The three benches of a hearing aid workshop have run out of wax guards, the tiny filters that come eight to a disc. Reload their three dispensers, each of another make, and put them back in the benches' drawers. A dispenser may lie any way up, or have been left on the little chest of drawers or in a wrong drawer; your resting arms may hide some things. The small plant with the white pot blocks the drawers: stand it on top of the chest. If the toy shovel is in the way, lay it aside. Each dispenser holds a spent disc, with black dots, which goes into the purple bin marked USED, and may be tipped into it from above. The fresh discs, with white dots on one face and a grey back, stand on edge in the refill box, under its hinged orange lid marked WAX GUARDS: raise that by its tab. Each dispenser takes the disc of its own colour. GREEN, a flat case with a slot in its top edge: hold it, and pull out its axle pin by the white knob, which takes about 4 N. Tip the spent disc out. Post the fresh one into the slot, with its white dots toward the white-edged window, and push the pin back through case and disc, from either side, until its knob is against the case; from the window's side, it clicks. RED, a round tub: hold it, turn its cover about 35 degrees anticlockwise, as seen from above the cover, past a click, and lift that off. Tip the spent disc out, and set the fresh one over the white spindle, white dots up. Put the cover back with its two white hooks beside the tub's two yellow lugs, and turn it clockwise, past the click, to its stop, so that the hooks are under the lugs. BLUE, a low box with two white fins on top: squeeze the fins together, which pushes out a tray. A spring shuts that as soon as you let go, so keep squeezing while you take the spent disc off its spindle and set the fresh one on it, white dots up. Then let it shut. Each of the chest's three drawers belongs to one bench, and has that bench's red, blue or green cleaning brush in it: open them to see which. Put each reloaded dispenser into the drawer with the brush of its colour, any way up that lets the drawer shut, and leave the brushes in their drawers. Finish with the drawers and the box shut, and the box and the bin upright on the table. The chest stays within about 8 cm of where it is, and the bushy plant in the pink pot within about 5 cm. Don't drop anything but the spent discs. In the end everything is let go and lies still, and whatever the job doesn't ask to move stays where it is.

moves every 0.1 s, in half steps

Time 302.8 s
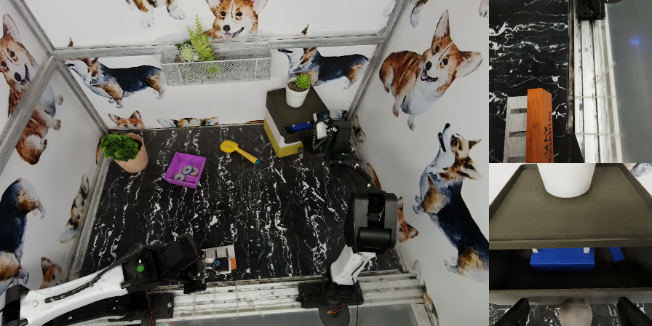C556 R557693416474546585596499529081 L477706291564577506509500400000

R485504565506500502500
R485502565
R490504550
R494506534
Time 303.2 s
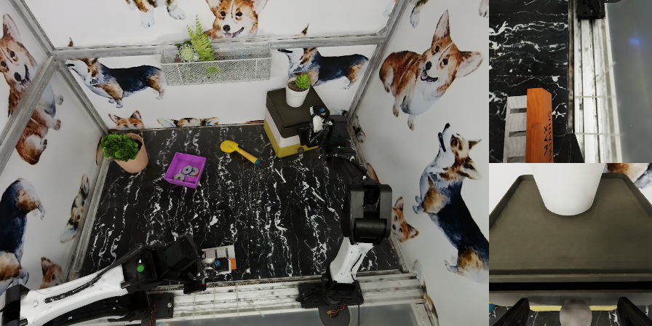C556 R555692422474544586596499530081 L477707291564577506509500400000

R499512522
R499514520
R499514520
R499514520
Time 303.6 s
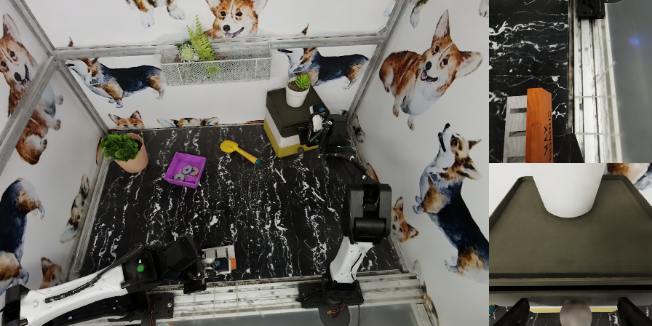C556 R555692423474544586596499530081 L477707291564577506509500400000

R501514516
R502512510
R502508504
R500504502
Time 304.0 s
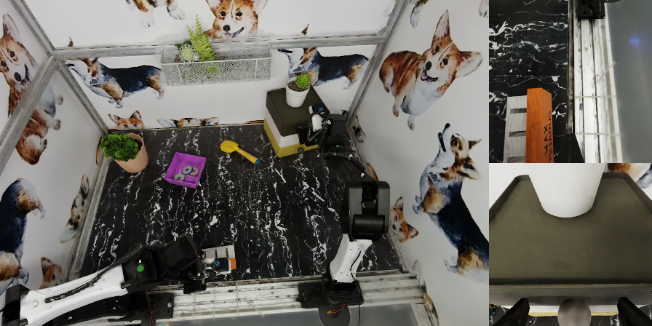C556 R555694424474544586596500529081 L477707291564577506508500400000

hold
hold
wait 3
R505498478502498500500 L510512504502500494500
R510496456504496500500 L520522509505500486500
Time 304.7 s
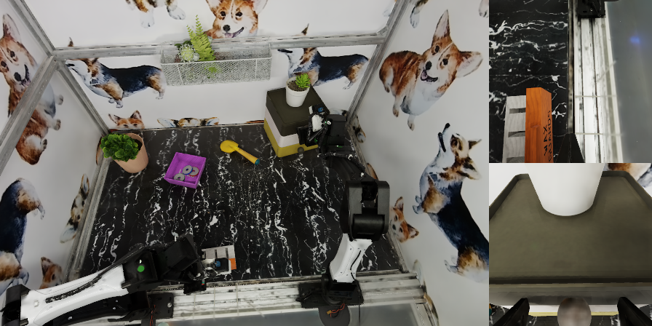C556 R555695424474544586596500529081 L477708290564577505508500400000

R519498435502498500500 L512546507502504490500
R522490419500498500500 L508552504502508492500
R521468441 L505526520502506492500
R512462462508498498500 L504502534502506492500
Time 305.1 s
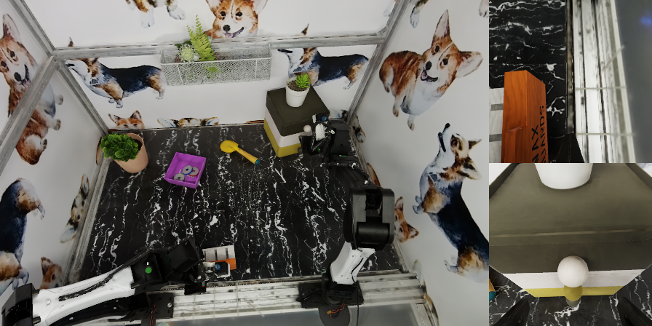C556 R557696416475545586596501528081 L475718292562578504507499400000

R503472478506496498500 L510478546504506490500
R499490478 L512470547505510488500
R499492476 L514466551507510488500
R499492476 L512468555507508488500
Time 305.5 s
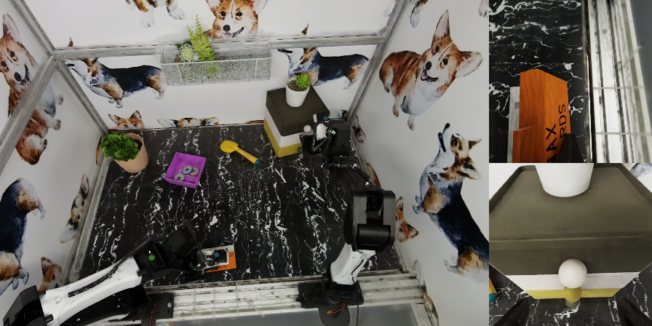C556 R557695416474543586596500529081 L474718300563578504508499400000

R501490480 L511476557508508490500
R503490488 L509482558508506490500
R502498492 L507494558508506492500
R500508494 L505502558508504492500
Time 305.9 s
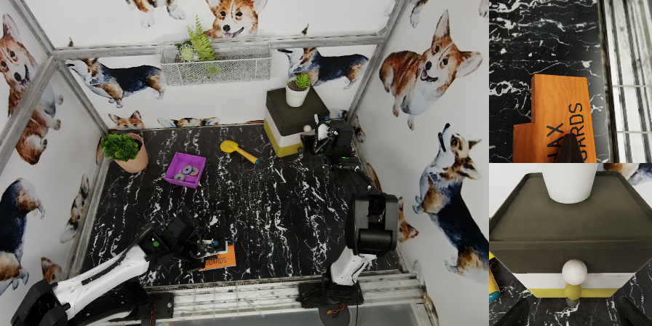C556 R557692414473542587595499530081 L473720308562578504508499400000

R500512496 L508506550508504492500
R500508498 L510504544508504492500
L508504534504502492500
L505510528502500494500
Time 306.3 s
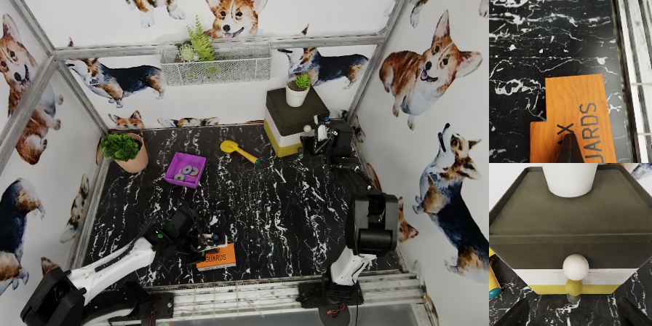C556 R557694413473543586595500530081 L472723313564577504508500400000

L503508520
L499508512
L496508508
L494508506
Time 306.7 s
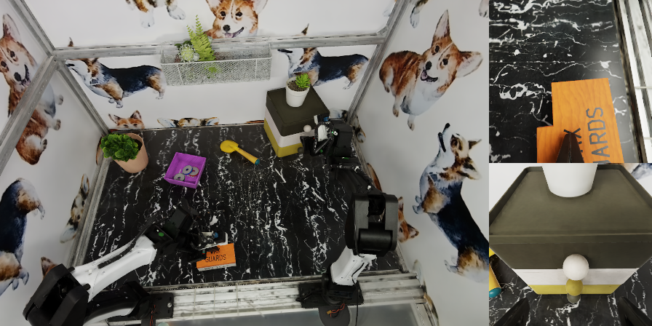C556 R557694413473543586595500530081 L473723314565575505507500400000

L494508506
L494508506
L494508506
L494508504
L496506502
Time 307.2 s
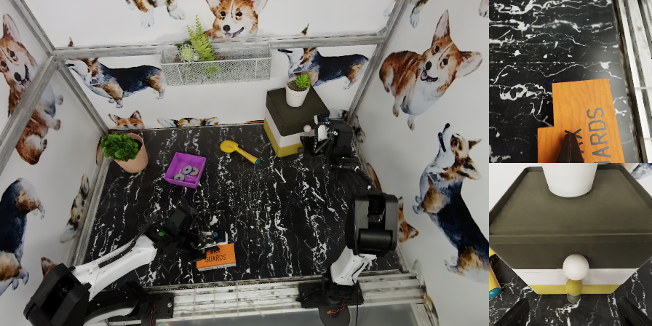C556 R557694413473543586595500530081 L473723315566575504507500400000

L496506502
L496506502
L496506502
L496506502
L496506502
L496506502
L494506502
L494506502
L490498496496498508500
L486490489492498510500
L488472491494498508500
L492454494
L502442498502500498500
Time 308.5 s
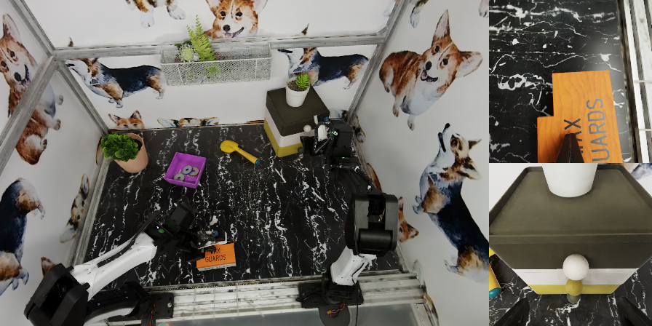C556 R557694413473543586595500530081 L471722314560580503509497400000

L512430507506502490500
L514440505509502488500
L514452503507504488500
L512464499504504490500
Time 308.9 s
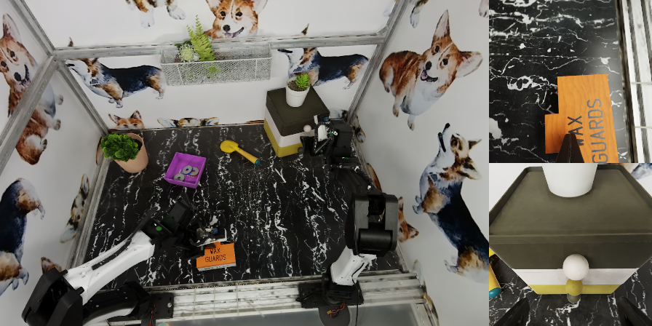C556 R557694413473543586595500530081 L471719315560580504510498400000

L514464501505504488500
L514464503507504488500
L516462503507504488500
L514466503507504488500
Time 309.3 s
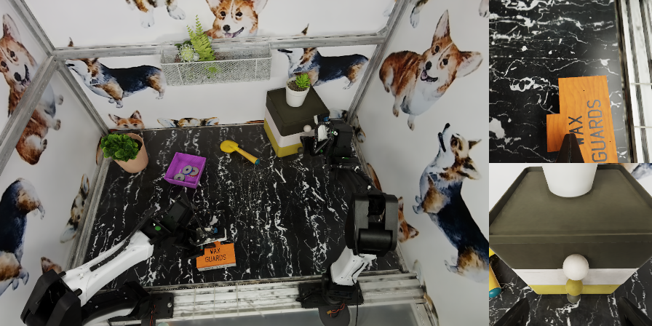C556 R557694413473543586595500530081 L471716316561579505509500400000

L512476499502502490500
L508488494500502494500
L506496494
L504498496
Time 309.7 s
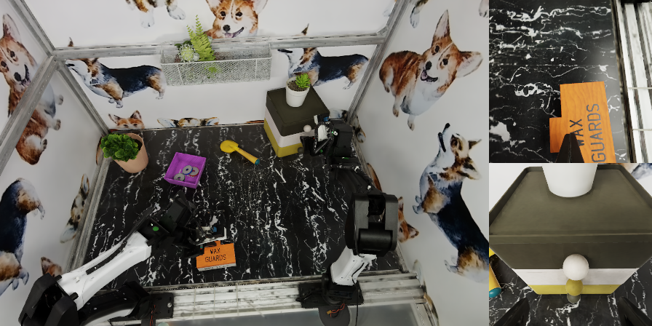C556 R557694413473543586595500530081 L472714315563577506508501400000

hold
hold
hold
L484492489496502502535
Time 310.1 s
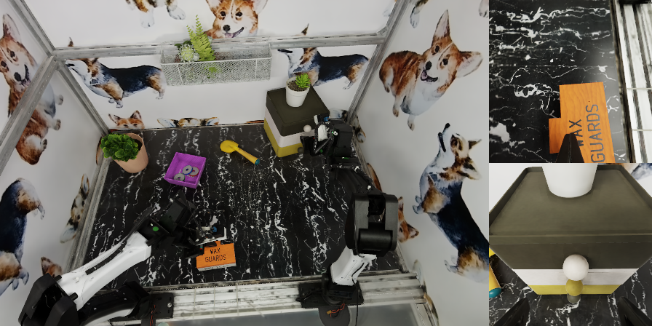C556 R557694413473543586595500530081 L472714315564577505508500400006

L469484479492506504535
L461468480494506504522
L458456488496504502500
L466458496500502500536
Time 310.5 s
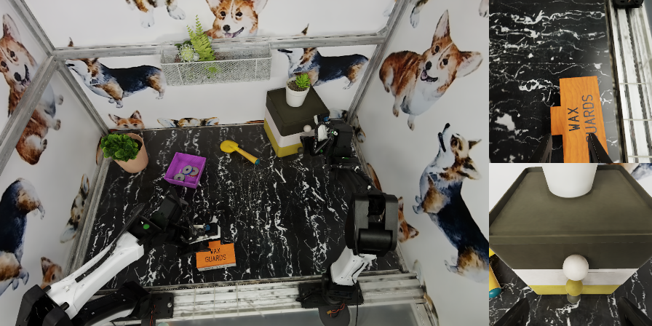C556 R557694413473543586595500530081 L468708315564576505508500400043

L470466501500500500535
L480484495498502502518
L486496493
L492502492
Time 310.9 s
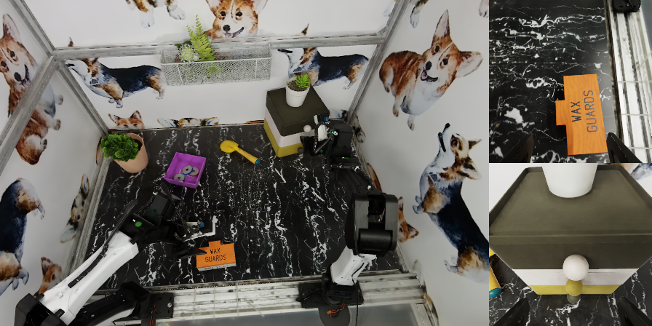C556 R557694413473543586595500530081 L465704315565576506509500400069

L494504494
L494502496
L494502498
L496502498
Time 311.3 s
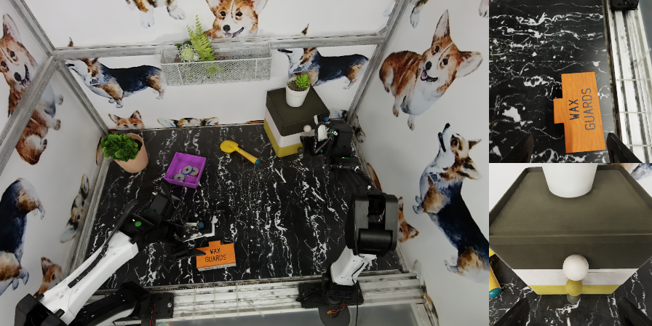C556 R557694413473543586595500530081 L465704315564576505508500400069

hold
hold
hold
hold
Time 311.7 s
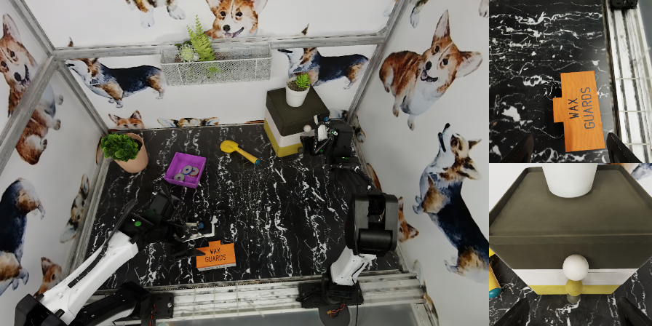C556 R557694413473543586595500530081 L465704314564577505508500400069

hold
hold
hold
hold
